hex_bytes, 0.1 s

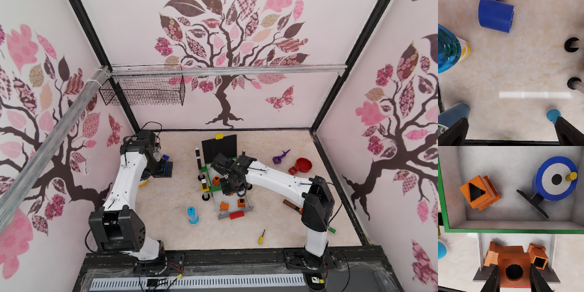R 45 756 384, -8 98 20, 96 2 29, 33. L -267 693 419, -2 98 20, 100 1 3, 94. Camera 888, -1 77 64, 100 1 0

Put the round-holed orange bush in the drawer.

7F180083080E8027FCFFF80080080080080080000E
